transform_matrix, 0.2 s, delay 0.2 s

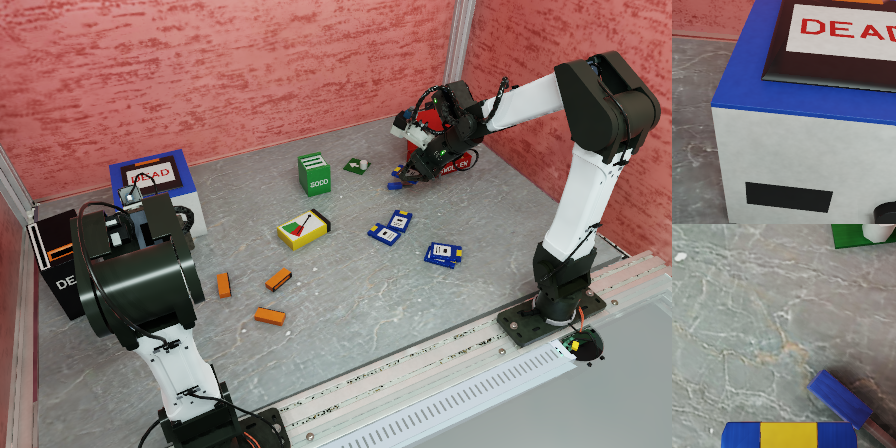R 398 -235 84, 55 34 -76, 52 -85 0, 42. L 392 326 123, 96 7 -28, 8 -100 1, 94. Camera -322 261 701, 68 -30 -67, -41 -91 -1
right matrix: 0.649 0.525 0.550 0.398 0.399 -0.851 0.341 -0.235 0.648 -0.002 -0.762 0.084; gripper: 0.042
left matrix: 0.279 0.079 0.957 0.392 0.030 -0.997 0.074 0.326 0.960 0.008 -0.281 0.123; gripper: 0.094

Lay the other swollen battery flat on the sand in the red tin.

right matrix: 0.769 0.073 0.635 0.434 0.056 -0.997 0.047 -0.353 0.637 -0.001 -0.771 0.096; gripper: 0.040
left matrix: 0.279 0.079 0.957 0.392 0.030 -0.997 0.074 0.326 0.960 0.008 -0.280 0.123
